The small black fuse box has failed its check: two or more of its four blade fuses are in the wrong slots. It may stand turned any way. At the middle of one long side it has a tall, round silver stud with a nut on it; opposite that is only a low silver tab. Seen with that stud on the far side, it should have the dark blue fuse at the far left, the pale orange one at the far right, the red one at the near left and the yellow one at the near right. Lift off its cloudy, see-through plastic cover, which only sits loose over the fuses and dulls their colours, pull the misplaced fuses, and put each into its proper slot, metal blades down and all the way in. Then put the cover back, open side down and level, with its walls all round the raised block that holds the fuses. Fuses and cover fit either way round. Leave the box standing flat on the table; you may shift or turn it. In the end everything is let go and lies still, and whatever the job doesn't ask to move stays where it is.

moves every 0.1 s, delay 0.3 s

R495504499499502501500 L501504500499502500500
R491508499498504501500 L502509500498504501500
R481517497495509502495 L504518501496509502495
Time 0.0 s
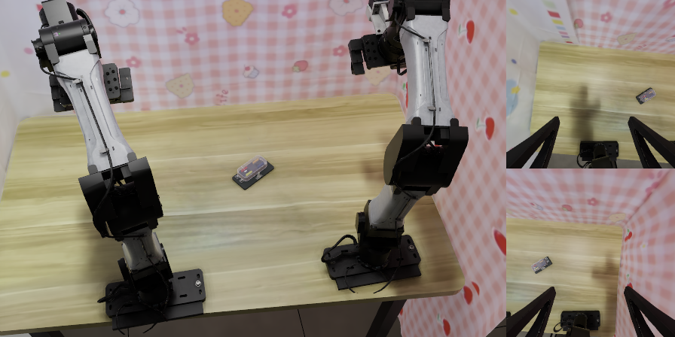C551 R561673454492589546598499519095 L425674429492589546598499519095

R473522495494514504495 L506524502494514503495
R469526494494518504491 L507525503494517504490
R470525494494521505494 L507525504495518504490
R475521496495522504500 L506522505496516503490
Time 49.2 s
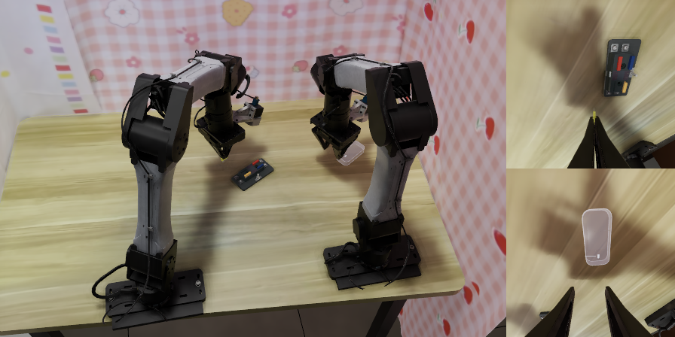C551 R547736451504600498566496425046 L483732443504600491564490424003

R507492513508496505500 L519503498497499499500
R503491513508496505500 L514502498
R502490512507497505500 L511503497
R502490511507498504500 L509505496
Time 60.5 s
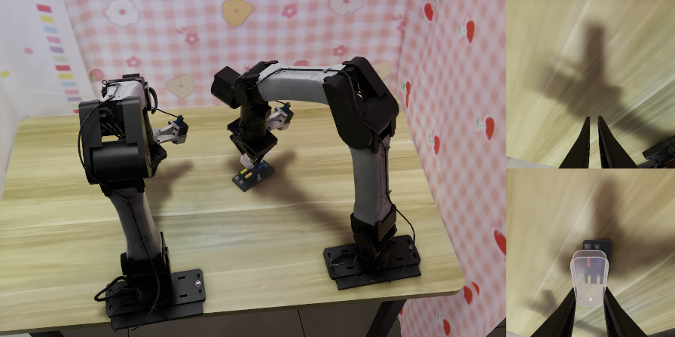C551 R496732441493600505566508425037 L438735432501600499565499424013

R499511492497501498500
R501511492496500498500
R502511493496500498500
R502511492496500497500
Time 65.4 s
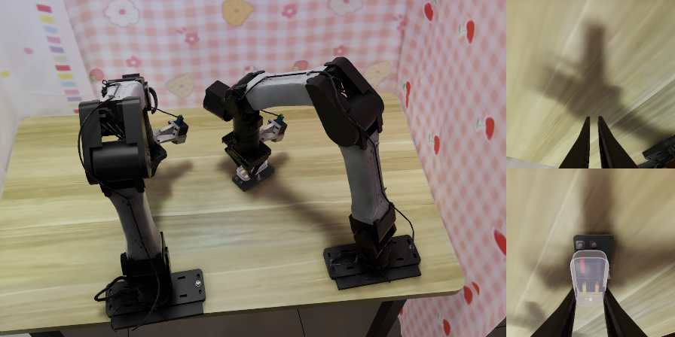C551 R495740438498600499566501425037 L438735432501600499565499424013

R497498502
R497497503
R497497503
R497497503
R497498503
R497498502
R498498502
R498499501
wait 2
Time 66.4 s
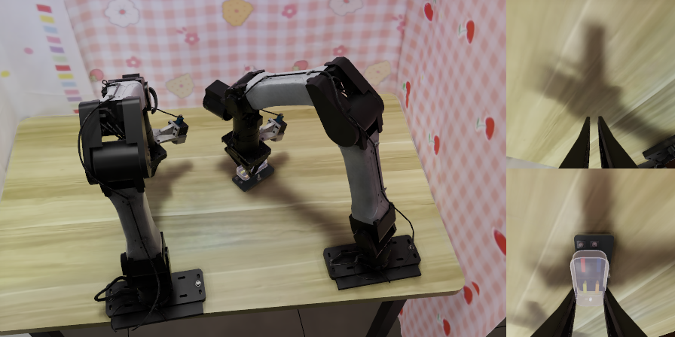C551 R494739438497600500566502425036 L438735432501600499565499424013

hold
hold
R501501500
R502501499
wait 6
R502501499
R501502499
R500501500
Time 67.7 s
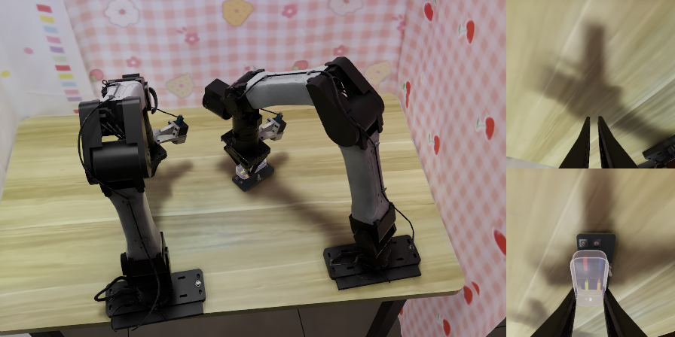C551 R494739439497600500566502425036 L438735432501600499565499424013

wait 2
R501503500499501499500
R501506500
R502508499498500498500
R502510499498500497500
R503511498497500496500
R503513498497501496500
R503512498497501496500
R503511498497500497500
R502509499498500497500
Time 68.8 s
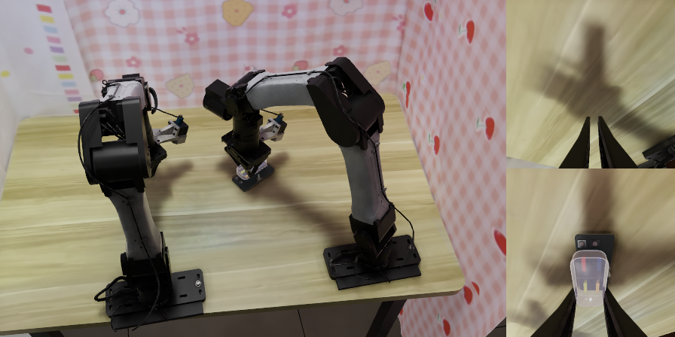C551 R494739438497600500566502425036 L438735432501600499565499424013

R502509499498500497500
R502509499498501497500
R502509499498501497500
R502508499498500497500
R501504500
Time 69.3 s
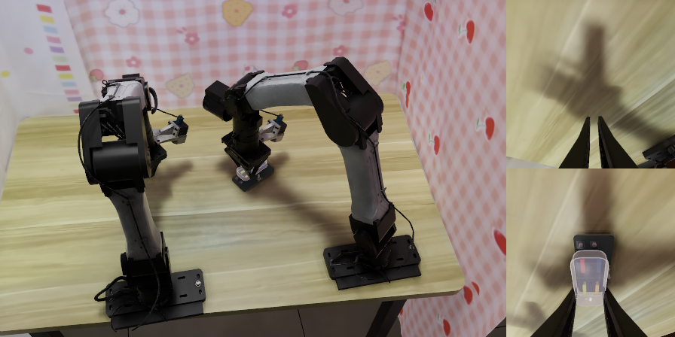C551 R494740438498600499566501425036 L438735432501600499565499424013

hold
hold
hold
hold
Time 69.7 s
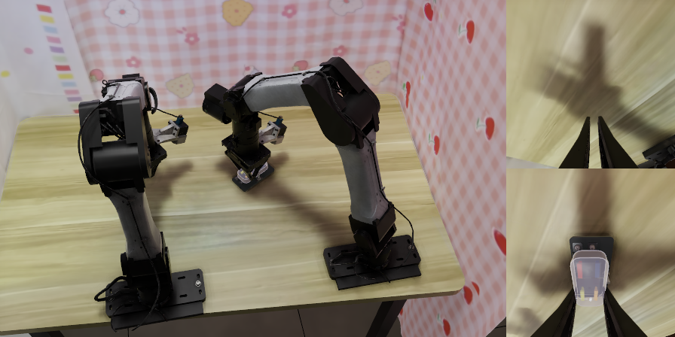C551 R495742438500600498566498425036 L438735432501600499565499424013

hold
hold
R500501500500500500517
R500500500500500500517
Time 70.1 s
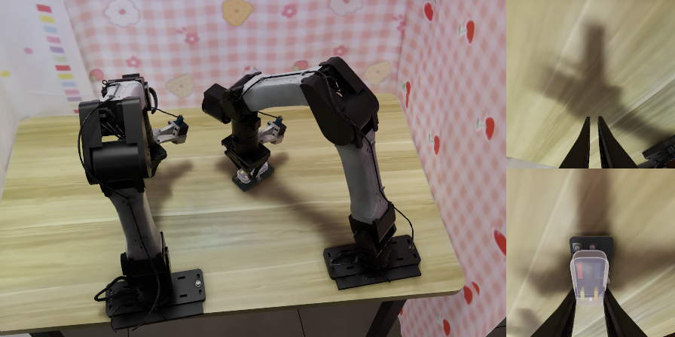C551 R495742438500600497566498425036 L438735432501600499565499424013

R500494500501500502511
R499486501503500503500
R499477500504500505500
R499468500506500507500
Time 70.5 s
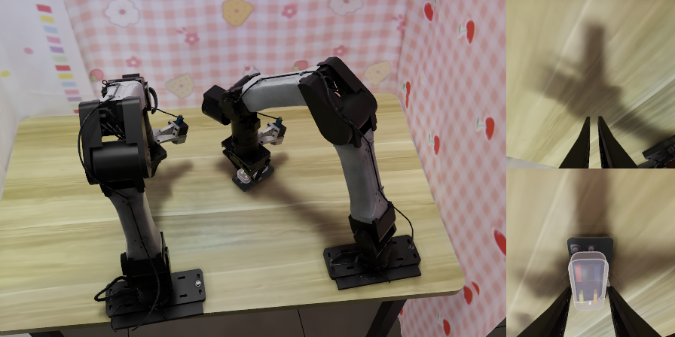C551 R495743438502600497566496425052 L438735432501600499565499424013

R498455498504500505500
R497449496501500501500
R497454495498500498500
R499462493497501497500
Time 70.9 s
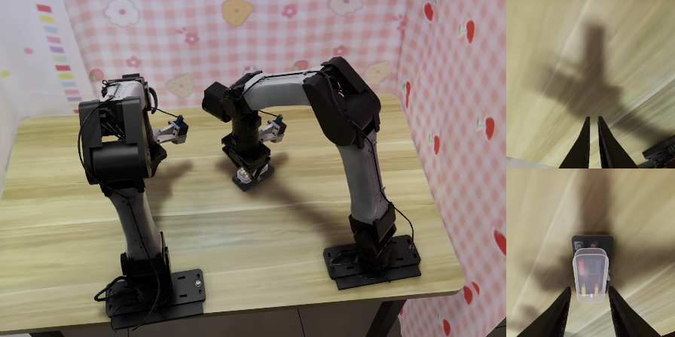C551 R494738438498600500566501425052 L438735432501600499565499424013

R506480491497501496500
R508492490496501495500
R506497492497501497500
R503496495
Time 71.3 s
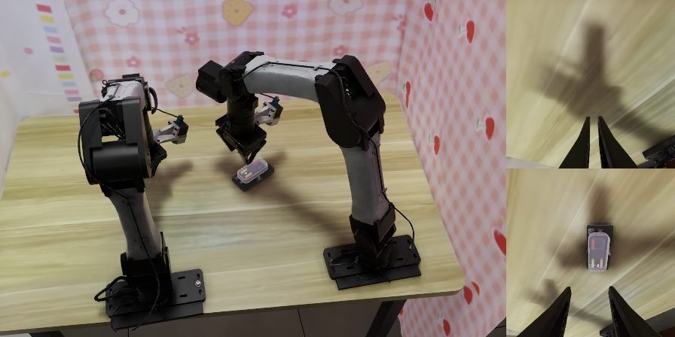C551 R492725439497600500567502425052 L438735432501600499565499424013

R501495497
R500495498
R499495498
R499495499
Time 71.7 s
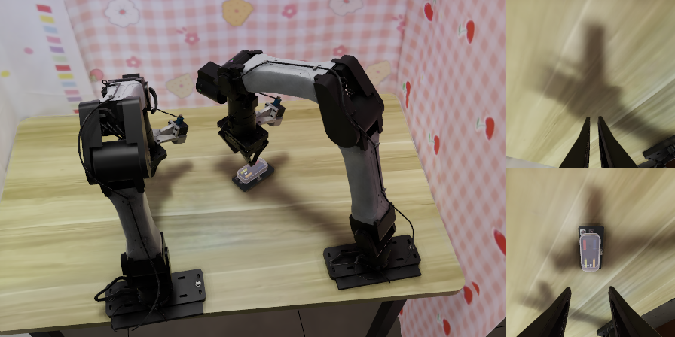C551 R493726437501600497566497425052 L438735432501600499565499424013

R499495500
R499496500
R499496500
R499496500
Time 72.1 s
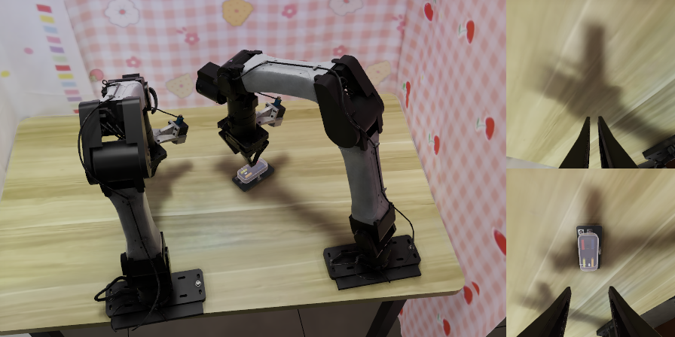C551 R493726437501600497566497425052 L438735432501600499565499424013

R499496500
R499496500
R499497500
hold
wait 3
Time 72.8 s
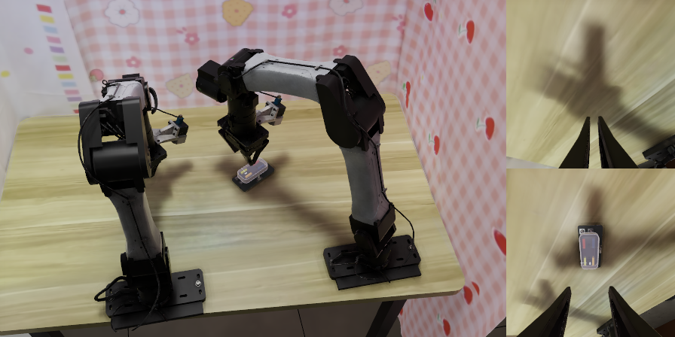C551 R493724437500600497566498425052 L438735432501600499565499424013

hold
hold
hold
hold
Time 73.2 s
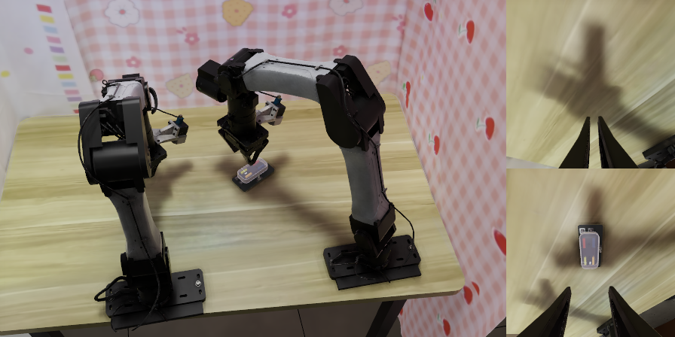C551 R493724437500600497566498425052 L438735432501600499565499424013

hold
hold
hold
hold
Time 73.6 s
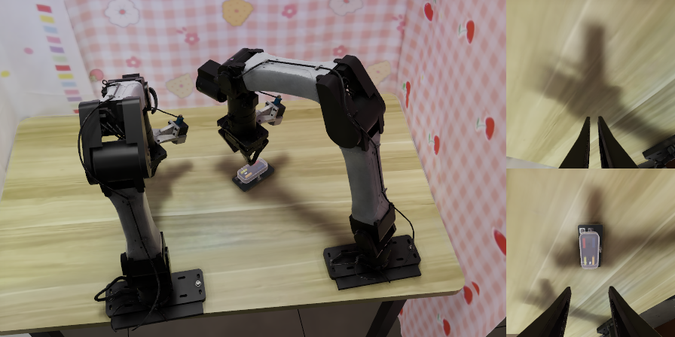C551 R493724437500600497566498425052 L438735432501600499565499424013

hold
hold
hold
hold
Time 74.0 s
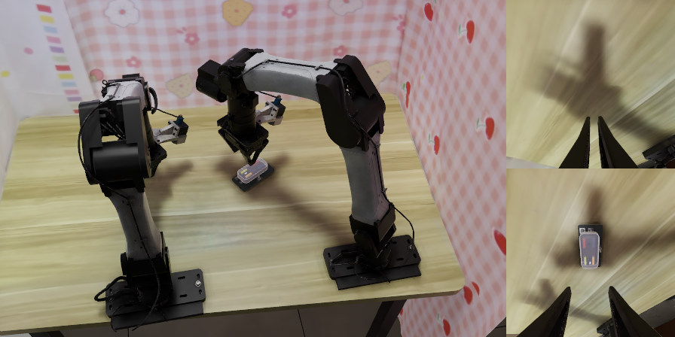C551 R493724437500600497566498425052 L438735432501600499565499424013

done
